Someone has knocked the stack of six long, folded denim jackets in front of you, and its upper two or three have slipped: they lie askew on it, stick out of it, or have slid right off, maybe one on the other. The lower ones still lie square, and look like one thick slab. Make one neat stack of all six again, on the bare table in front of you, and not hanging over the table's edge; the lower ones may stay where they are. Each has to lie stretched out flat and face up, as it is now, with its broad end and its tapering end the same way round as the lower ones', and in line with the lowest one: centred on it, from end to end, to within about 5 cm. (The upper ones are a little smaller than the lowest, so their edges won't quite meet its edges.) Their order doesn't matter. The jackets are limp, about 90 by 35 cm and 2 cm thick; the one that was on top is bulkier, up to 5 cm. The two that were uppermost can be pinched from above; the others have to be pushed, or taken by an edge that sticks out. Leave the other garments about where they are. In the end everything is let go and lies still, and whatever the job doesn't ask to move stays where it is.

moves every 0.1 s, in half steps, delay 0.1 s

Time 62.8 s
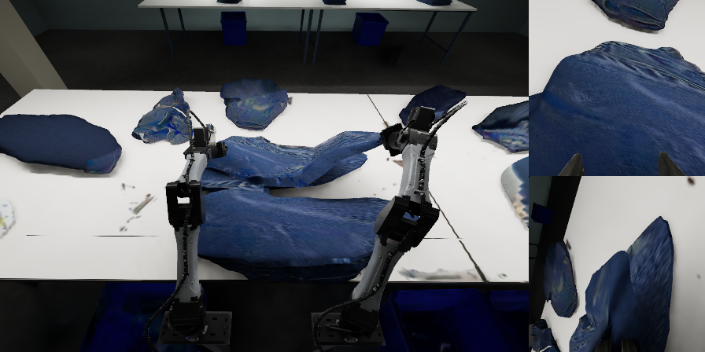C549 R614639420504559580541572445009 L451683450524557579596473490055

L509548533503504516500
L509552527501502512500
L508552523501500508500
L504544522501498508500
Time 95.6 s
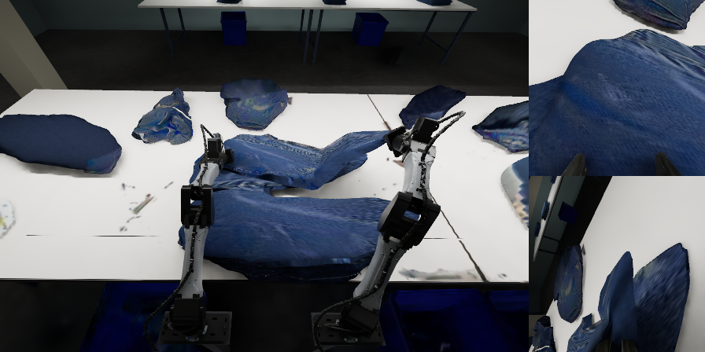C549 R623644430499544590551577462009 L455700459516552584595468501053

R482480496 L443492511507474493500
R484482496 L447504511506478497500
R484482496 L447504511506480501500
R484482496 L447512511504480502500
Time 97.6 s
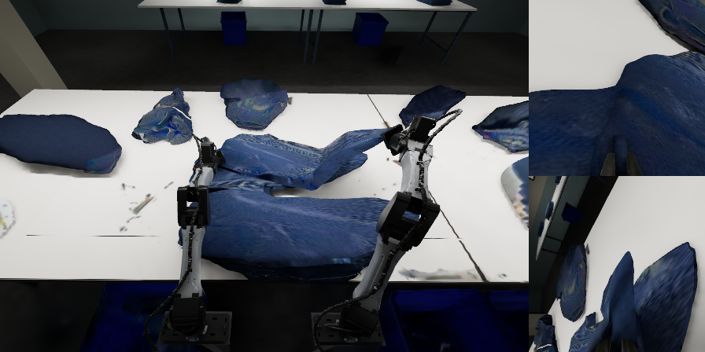C549 R620642430500543590552577464009 L443704461504548588592463516010

L520512498498506502491
L518512498498506502492
L516510499498506502492
L516510499498506502492
L516510499498506500492
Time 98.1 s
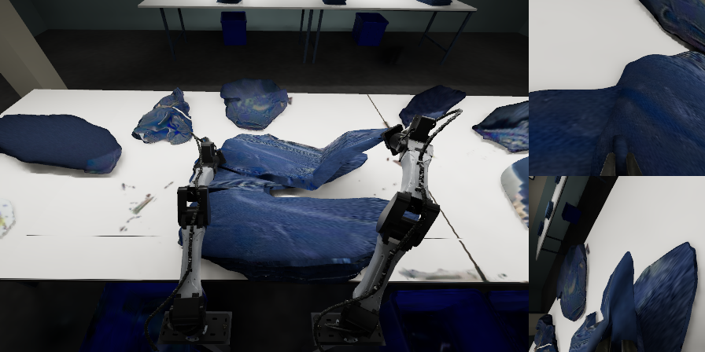C549 R619641430499543590552577464009 L443704461504548588592464516010

L516510499498506500492
L516510499498506500492
L516510499498506500492
L516510499498506500492
L516508499498506500492
L516508499498506500492
L516508499498506500492
L516508501498506500492
L516506501500506500492
L514500499500506504492
L510496499501504506492
L507486493501504512492
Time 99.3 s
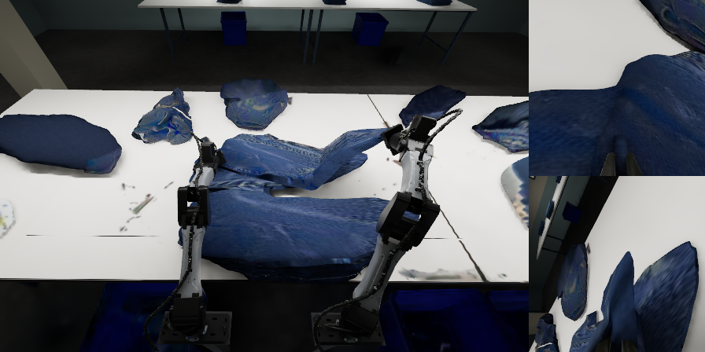C549 R619641430499543590552577464009 L443704461503548588592464516010

R502500500 L505474491501502516492
R500500498 L505458486504500520492
R498498498498502500492 L502442482506500522492
R491492495 L503428472506498522492
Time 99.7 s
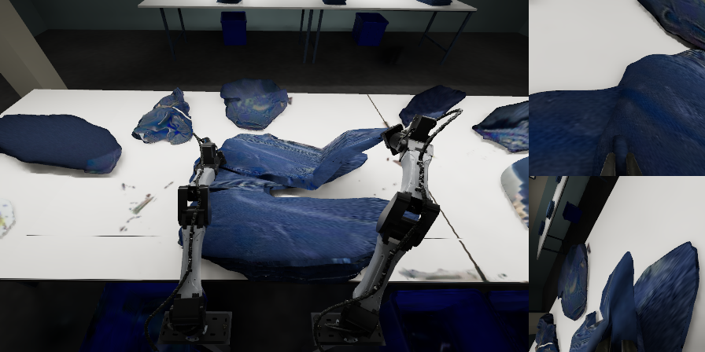C549 R619641430499542591552578464009 L443704460499547588593469517010

R487488491 L505414467506498522492
R483482490 L507404463508500521492
R479476488 L509396465510500519492
R483476490 L508394473513500515492
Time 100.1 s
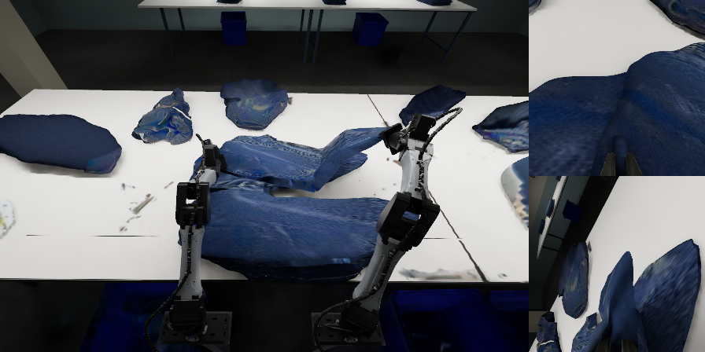C549 R617640429498543590552578464009 L443703454493550586596479520009

R489476491 L506390483515500513492
R493480493 L507388487517500508492
R495482492498506500492 L507388491517500508492
R497482492500506500492 L507384493519502506492
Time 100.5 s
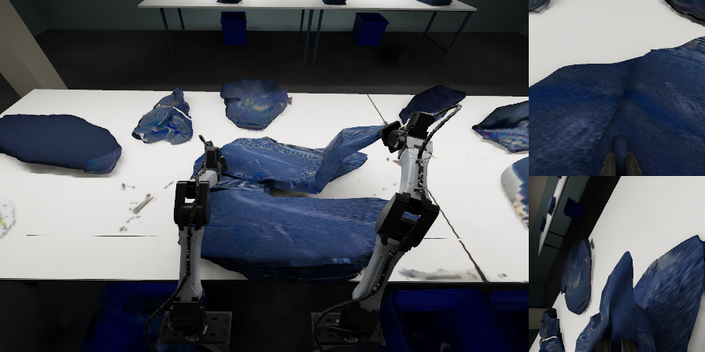C549 R614637428496543590553578465009 L443702448489552585597485522009

R497482492500506500492 L508382497521502506492
R497482494500506500492 L510382497520502504492
R497482494502506500492 L512380497520504502492
R500482496502506498492 L512380501520504500492
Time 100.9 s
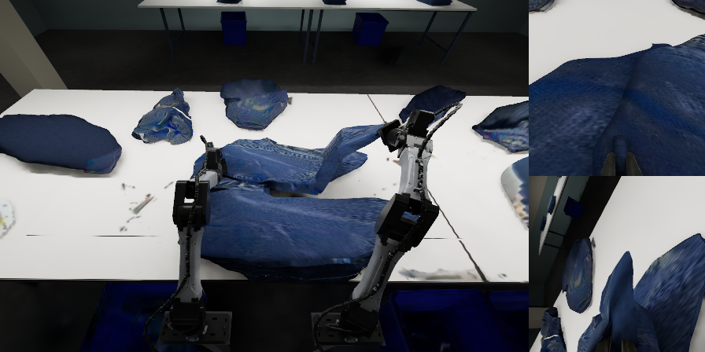C549 R613636428496543590552578465009 L443702446487553584597488522009

R502486496502506498492 L513380507522504500492
R506490497502506498492 L511382511522504500492
R508492497500506500492 L511382511522504500492
R508492497500506500492 L511382511522504500492
